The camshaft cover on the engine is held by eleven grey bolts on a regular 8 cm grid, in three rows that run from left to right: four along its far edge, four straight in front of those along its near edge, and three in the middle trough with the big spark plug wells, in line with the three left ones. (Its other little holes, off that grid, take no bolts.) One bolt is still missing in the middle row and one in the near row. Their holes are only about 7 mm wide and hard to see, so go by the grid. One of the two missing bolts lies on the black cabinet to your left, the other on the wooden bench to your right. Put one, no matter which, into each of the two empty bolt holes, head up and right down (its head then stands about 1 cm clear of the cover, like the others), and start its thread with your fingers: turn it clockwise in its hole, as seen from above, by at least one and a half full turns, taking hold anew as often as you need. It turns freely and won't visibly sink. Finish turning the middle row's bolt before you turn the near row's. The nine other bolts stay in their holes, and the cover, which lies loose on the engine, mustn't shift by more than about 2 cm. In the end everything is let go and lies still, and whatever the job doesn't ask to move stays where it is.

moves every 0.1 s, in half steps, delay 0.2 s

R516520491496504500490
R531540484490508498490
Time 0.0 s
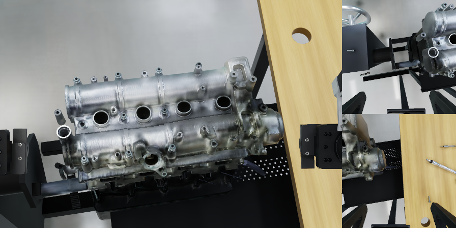C564 R569674322500590544600499501092 L431675319501590543600498501092

R547556478490508495485
R553556475496504490490
R551544477499500486495
R551540479503496484490
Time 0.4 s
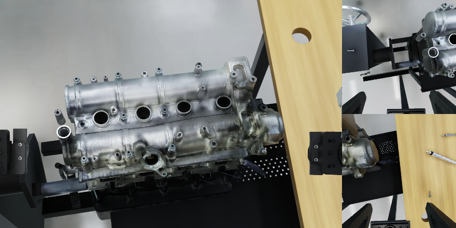C564 R573683319501593536600500496075 L431675319501590543600498501092

R555542483503494482490
R559550481501494480494
R561552483499494480489
R561550483499492480490
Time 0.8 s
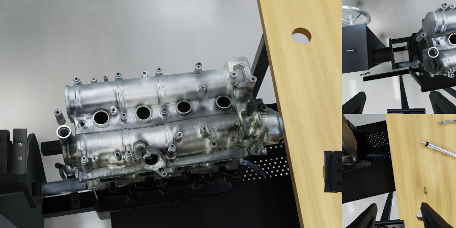C564 R581693314505594533600497495063 L431675319501590543600498501092

R563550483499492480495
R561552483497492480490
R561552483495490480490
R561552483493490482494
